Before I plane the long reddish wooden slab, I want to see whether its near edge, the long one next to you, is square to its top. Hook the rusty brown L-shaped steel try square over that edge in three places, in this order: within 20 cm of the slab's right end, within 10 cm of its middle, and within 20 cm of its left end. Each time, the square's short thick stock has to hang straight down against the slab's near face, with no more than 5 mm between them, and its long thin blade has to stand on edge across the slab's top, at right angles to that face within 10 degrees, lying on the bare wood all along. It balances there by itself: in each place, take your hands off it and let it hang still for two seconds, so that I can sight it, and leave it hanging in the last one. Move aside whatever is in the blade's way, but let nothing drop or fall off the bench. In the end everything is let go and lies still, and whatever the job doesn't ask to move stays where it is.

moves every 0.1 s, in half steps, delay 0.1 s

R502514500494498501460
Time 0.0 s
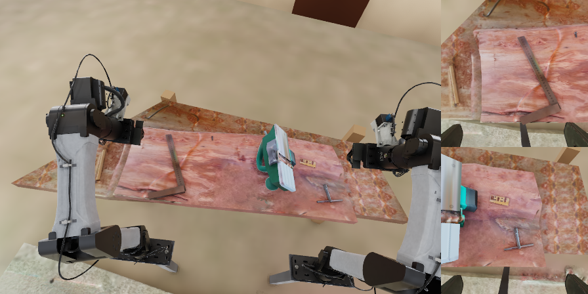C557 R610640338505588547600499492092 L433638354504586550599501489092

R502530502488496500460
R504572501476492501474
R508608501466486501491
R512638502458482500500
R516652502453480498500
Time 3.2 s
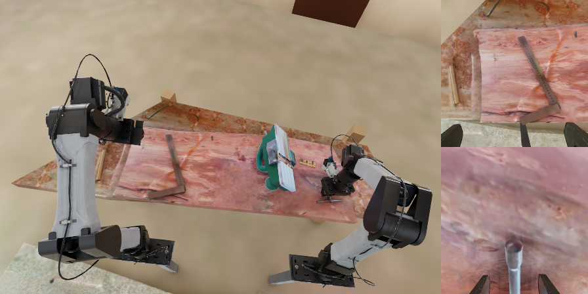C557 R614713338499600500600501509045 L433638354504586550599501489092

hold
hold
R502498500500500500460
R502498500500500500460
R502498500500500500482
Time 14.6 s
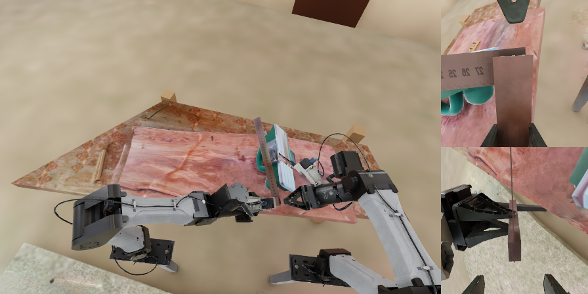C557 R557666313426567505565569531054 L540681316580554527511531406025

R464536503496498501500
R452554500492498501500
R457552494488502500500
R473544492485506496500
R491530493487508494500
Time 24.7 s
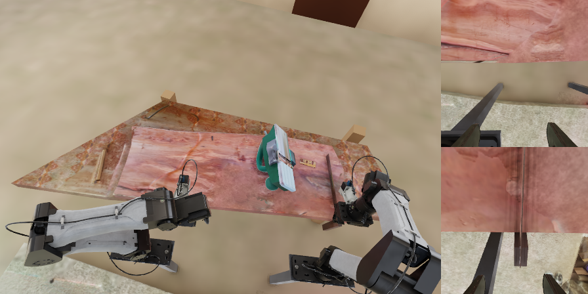C557 R615703308498600497600502491053 L474685309503593536599501490061

R511480511506500497500
R511480511506500497500
R511484509506500497500
R505490505
R502496502
hold
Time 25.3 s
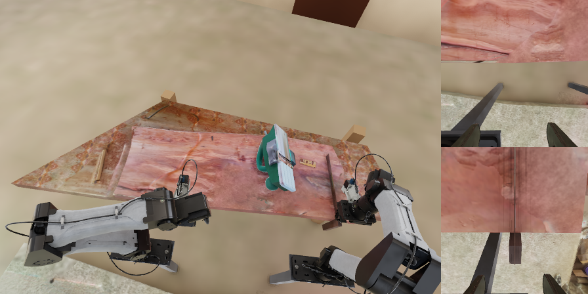C557 R616700309500600500600500491053 L474685309503593536599501490061

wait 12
R497512496
R497524492
R496556488
R494586483
R489584479491498505500
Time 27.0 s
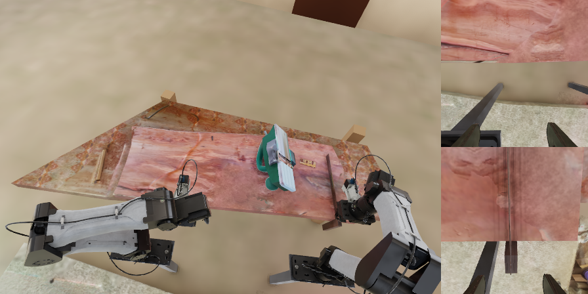C557 R617703311502600504600499490053 L474685309503593536599501490061

R487572478489498506500
R489546481491498505500
R487532480491500505500
R487524481493500505500
R489522481492500503500
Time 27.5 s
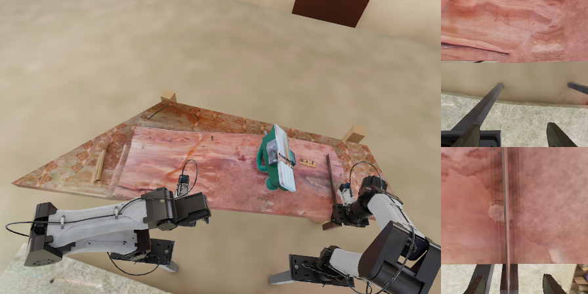C557 R617711311501600503600499491053 L474685309503593536599501490061

R489522481492500503500
R489522481492500503500
R492516485492500503500
R495510491
R497504496
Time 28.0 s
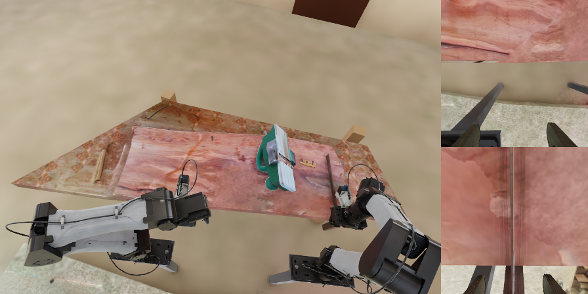C557 R616714309499600500600501491053 L474685309503593536599501490061

hold
hold
hold
R502500498500500500460
R502500500500500500460
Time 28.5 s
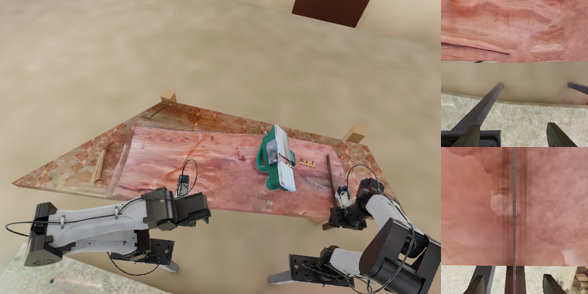C557 R616714308499600499600501491042 L474685309503593536599501490061

R502500500500500500470
R500500500500500500487
R500500500500500500487
R500500500500500500487
R497488492
R494474487
R471438478
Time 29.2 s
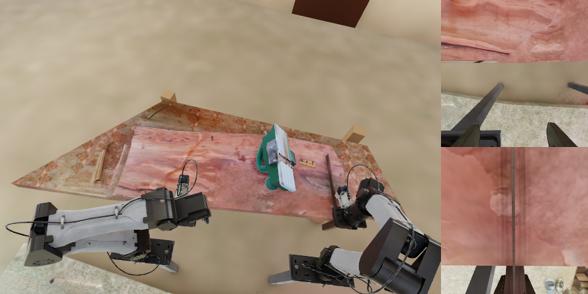C557 R616714308499600499600501491014 L474685309503593536599501490061

R452406472
R427378483509500495490
R416362503517502490490
R401366511524508495490
R390376511526514501490
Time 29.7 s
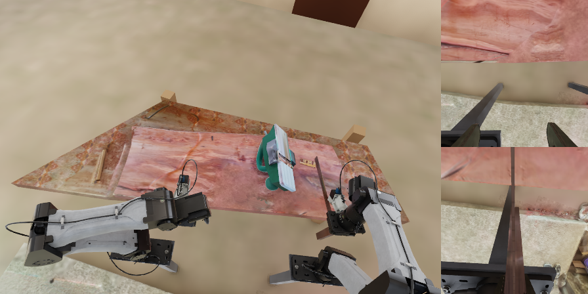C557 R600695298498600493600502498014 L474685309503593536599501490061

R380388510528518512490
R372394507531522524490
R365406504530524530490
R363412500527524533490
R351422502516526528490
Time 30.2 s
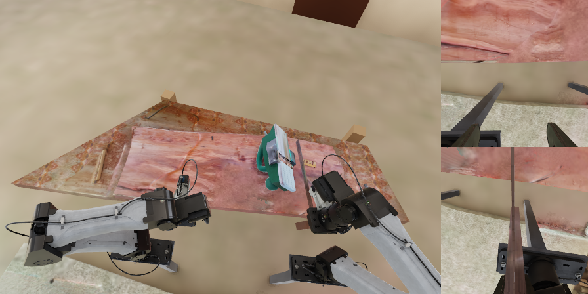C557 R575677297492599508600508505014 L474685309503593536599501490061

R338430509511526521490
R333458520496528503490
R336484528488530487490
R348524540485526482490
R357552547488520483490
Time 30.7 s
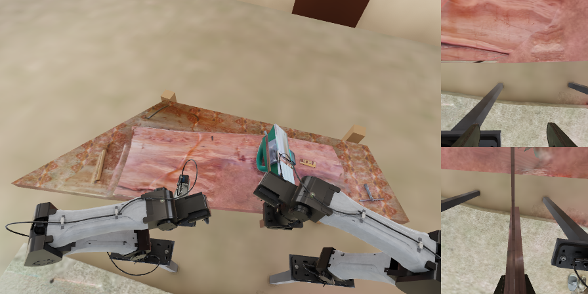C557 R541672299493600504600507498014 L474685309503593536599501490061

R382584550495514493490
R396604550500508502490
R423612545503502506490
R447622541
R478606533
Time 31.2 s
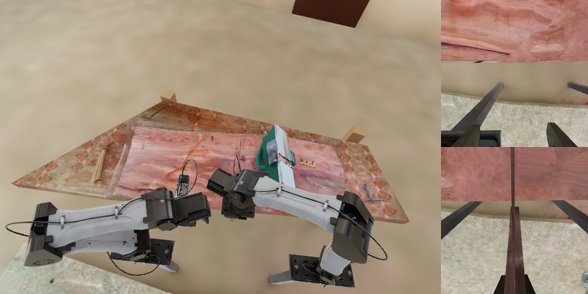C557 R517696310497600501600503491014 L474685309503593536599501490061

R494582529
R500542532
R499520534
R500514530
R498514529
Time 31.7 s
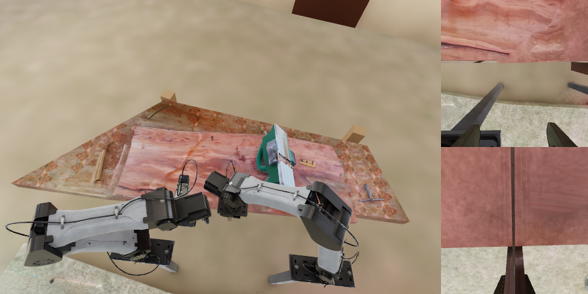C557 R515711315499600499599501489014 L474685309503593536599501490061

R495516523
R497518521
R501512520506498499490
R501510520506498499490
R501508520
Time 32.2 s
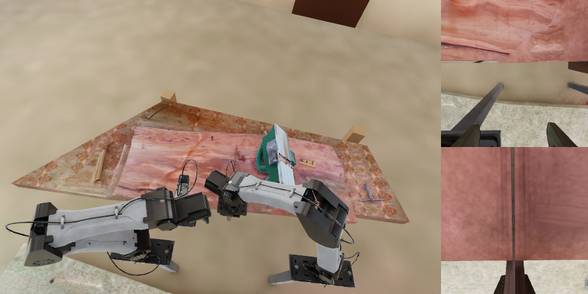C557 R515713316498600497600502490014 L474685309503593536599501490061

R501508520506498499490
R501508520
R501508520
R501508520
R501508520
R501508520
R501508520
R501508520
R501508520
R501508520
R501508520506498499540
R501508520506498499540
R506504513504498497535
R502498500502498498510
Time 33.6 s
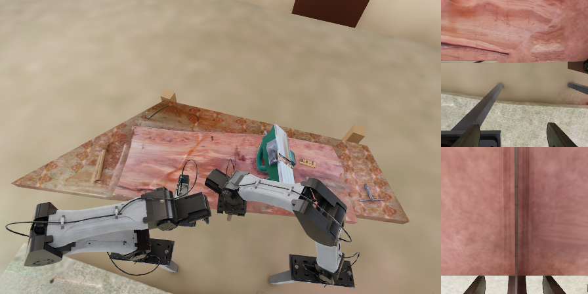C557 R515715319498600499600502490055 L474685309503593536599501490061

hold
hold
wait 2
R502482500
R502466498
R495430495
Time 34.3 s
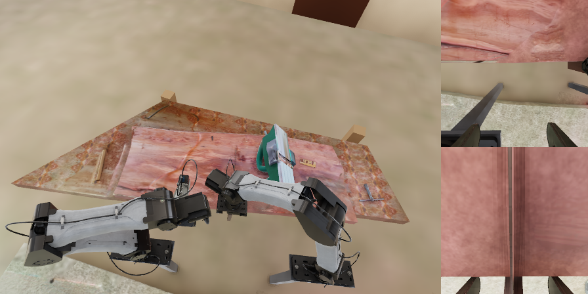C557 R516715319500600499600500491062 L474685309503593536599501490061

R483396490503500508500
R490390487510500513500
R506398483514500516500
R556410468524500511500 L514506502498500500500
R605424454531502504500 L529510504494500501500
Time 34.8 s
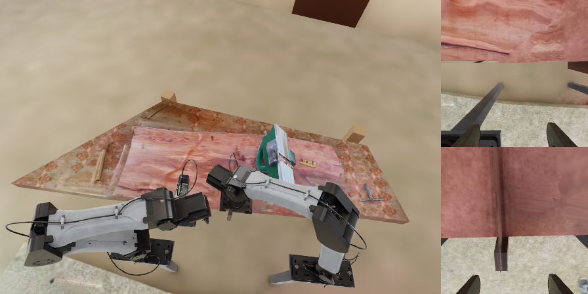C557 R520701317502600504600499492062 L474685309502593536599501490061

R632430444538502499500 L570522511484500502500
R639428449544502498500 L603532517474500501500
R633436454542502498500 L632544519460502503500
R626444461540504499500 L641552515452504504500
R591462474526504501500 L643546511454506500500
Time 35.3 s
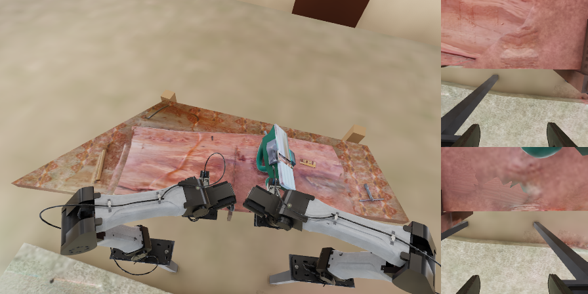C557 R547686306503596529600499493062 L492691314498597523600504493061

R562476484516504500500 L636542506455506498500
R531492492506504501500 L601534501467506496500
R515500492 L568528495477504495500
R507504491 L531518490486504498500
R505504491 L513510492490504499500
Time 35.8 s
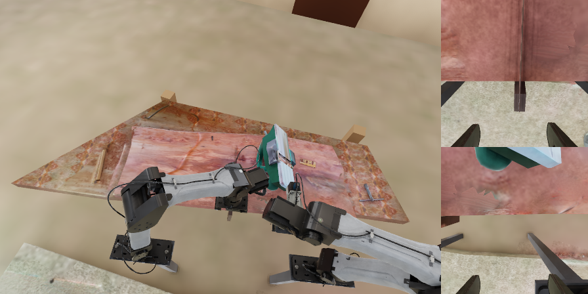C557 R558681304504592538600499491062 L514698317498600502600502492061

R505504489 L505506493494502501500
R505504489 L503506496
R503504492 L501508496
R501502492 L501508496
R499502494 L501506496
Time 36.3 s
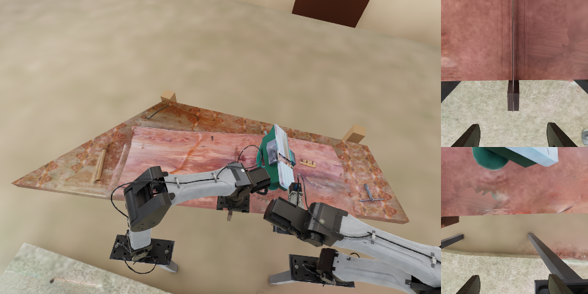C557 R558682304504592538600500490062 L516699317499600501600501491061

R497502494 L501504496
R497502496
R497502496
hold
hold
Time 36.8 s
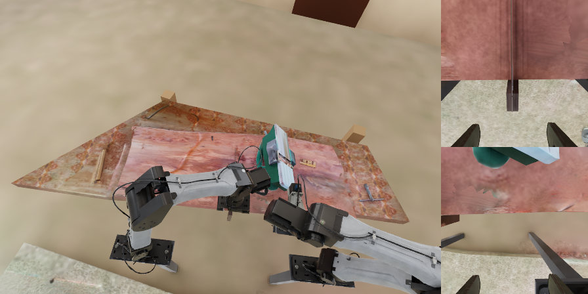C557 R558682303504593538600500490062 L516699317499600499600501491061

hold
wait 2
L496514499
L492526497
L487560494
L485588492
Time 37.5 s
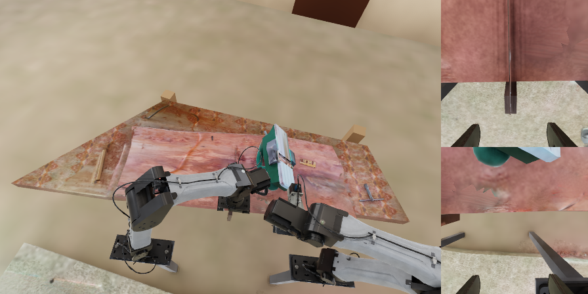C557 R558682303503593537600500491062 L516701317500600500600500491061

L485582492497500506500
L485566492497500506500
L489536495
L489518495
L489512495
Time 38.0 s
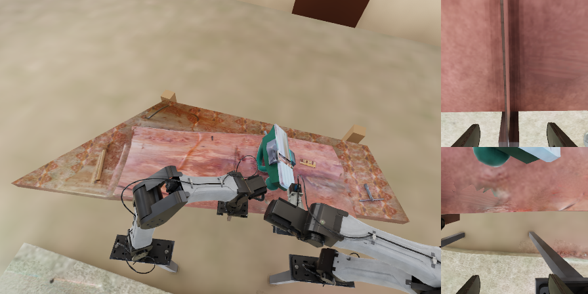C557 R558682303503593537600500491062 L516713317499600500600500491061

L489512495
L489512495
L489512495
L491508495
L496504497
hold
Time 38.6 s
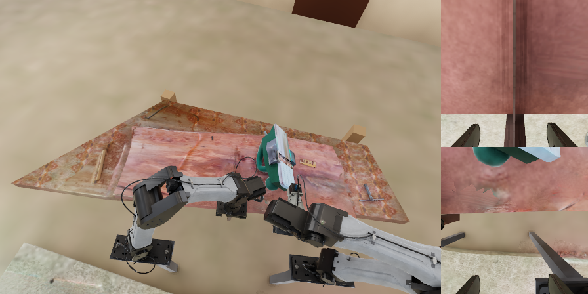C557 R558682303503593537600500491062 L515714316498600499600501491061

hold
hold
hold
L500500500500500500460
L500500502500500500460
L500500500500500500460
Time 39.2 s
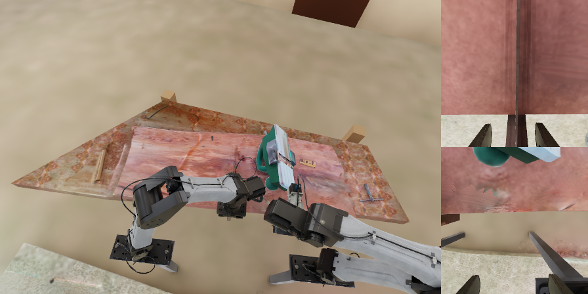C557 R558682303503593537600500491062 L515714316498600499600502491031

L500500500500500500478
L500500500500500500487
L498500502500500500487
L498500500500500502487
L489492495
L481484490
L442476486
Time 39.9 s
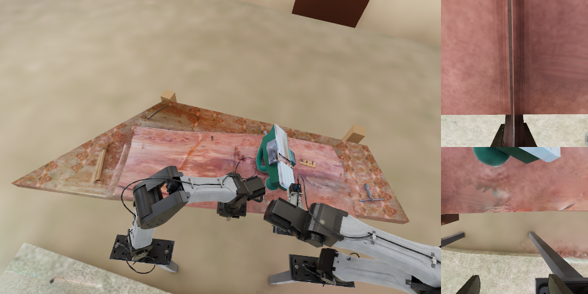C557 R558682303503593537600500491062 L515714316499600499600501491014

L405470484
L371466489
L355464503503500494490
L349466514505502491490
L347472520505504491490
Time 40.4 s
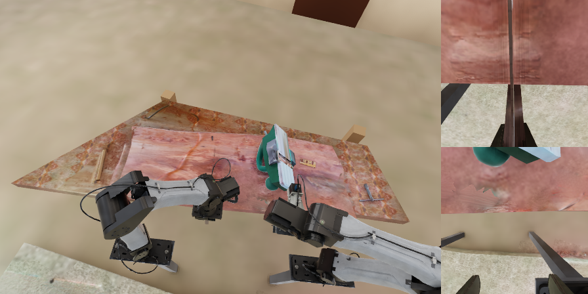C557 R558682303503593537600500491062 L490712312496600497600504493014

L348478524505508493490
L348482526505512495490
L358486527507516495490
L364488526508522497490
L372490523506524497490
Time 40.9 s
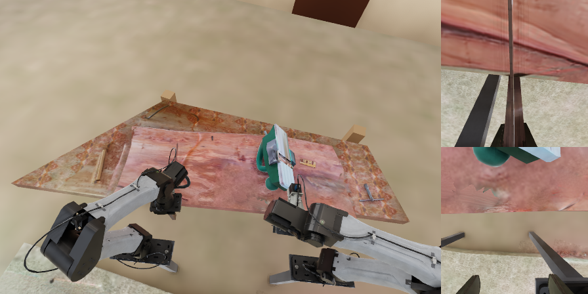C557 R558682303503593537600500491062 L455709316499600495600501502014

L376492521506528499490
L389496517506528501490
L401498515506530501490
L432502521506528501490
L455506528504524501490
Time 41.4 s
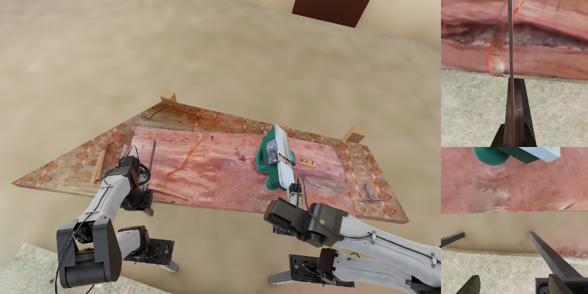C557 R558682303503593537600500491062 L432710318501600496600499499014

L482506535506518501490
L493502541506510503490
L501502538508506503490
L505506536506502503490
L507510525
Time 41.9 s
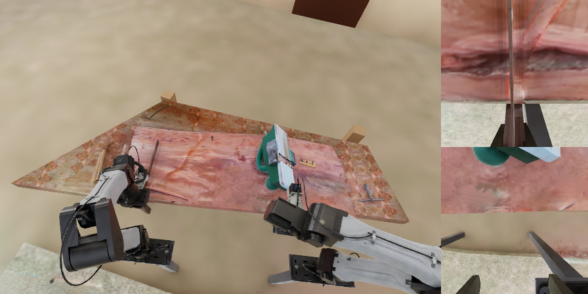C557 R558682303503593537600500491062 L428714323501600496600499491014

L508512517
L508508513
L506506511
L506506511
L506506511
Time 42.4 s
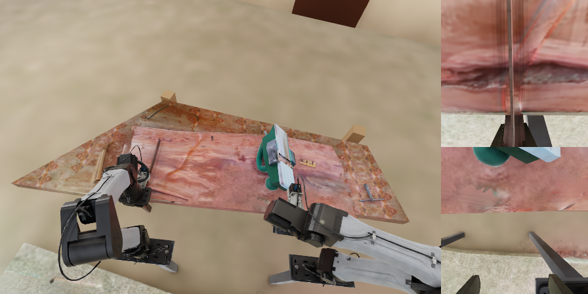C557 R558682303503593537600500491062 L429714324499600496600501490014

L506506511
L506506511
L506506511
L506506511
L506506511
L506506511
L506506511
L506506511
L506506511
L506506511504498497540
L506506511504498497540
L507502507502498498535
L506498501502498498511
L504498501502498498505
hold
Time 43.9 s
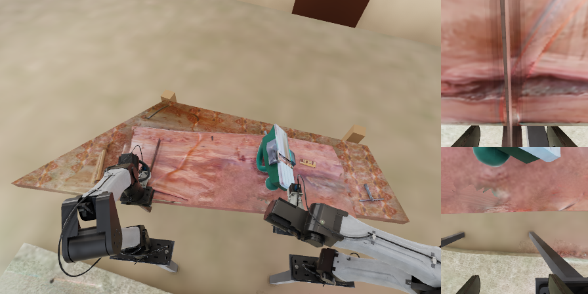C557 R558682303503593537600500491062 L429716325499600497600500490061

hold
hold
L498478498
L496458497
L493412495
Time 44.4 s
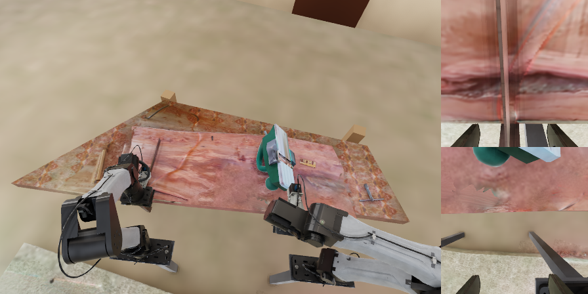C557 R558682303503593537600500491062 L430715324500600496600499491061

L488374504508502503500
L486380514515502504500
L486408514515502504500
L489450510506502503500
L491474509
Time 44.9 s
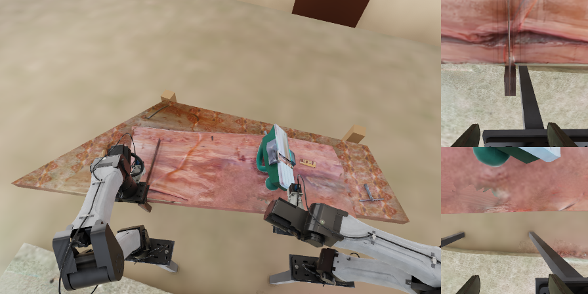C557 R558682303503593537600500491062 L430696321500600496600499492061

L491484511
L491486509
L491486509
L491486509
L493490507
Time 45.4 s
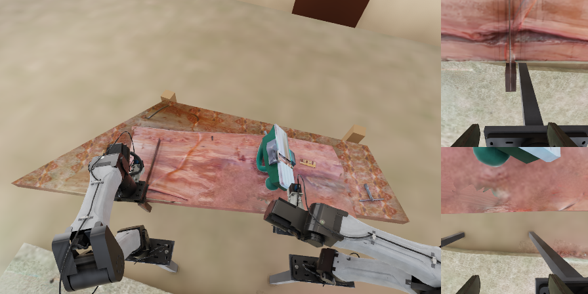C557 R558682303503593537600500491062 L430694321500600497600500492061

L494496503
hold
hold
hold
hold
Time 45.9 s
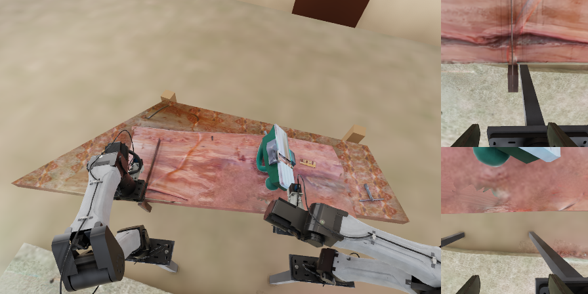C557 R558682303503593537600500491062 L429693322500600498600500490061

hold
hold
hold
hold
hold
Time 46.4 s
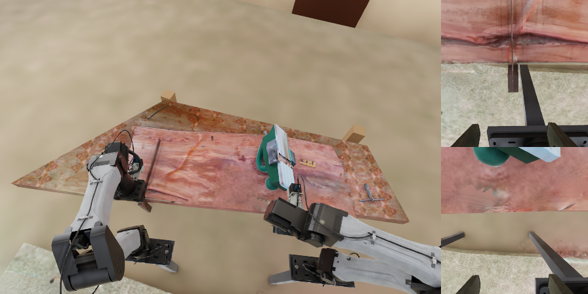C557 R558682303503593537600500491062 L429693322500600498600500490061

hold
hold
hold
hold
hold
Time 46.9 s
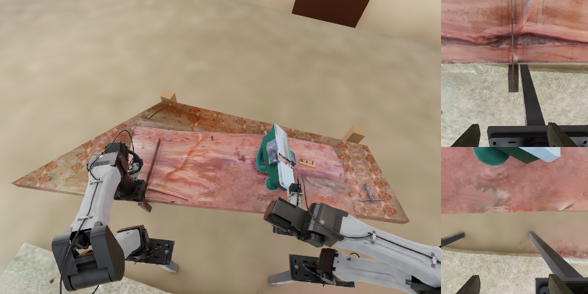C557 R558682303503593537600500491062 L429693322500600498600500490061

hold
hold
hold
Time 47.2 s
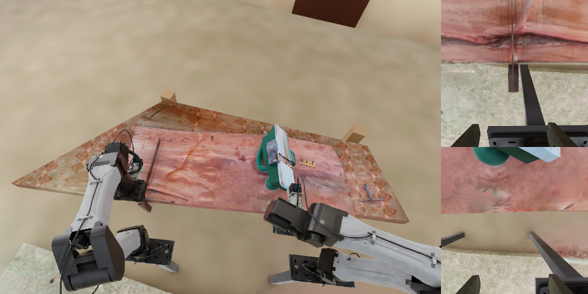C557 R558682303503593537600500491062 L429693322500600498600500490061

hold
hold
hold
hold
hold
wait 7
done
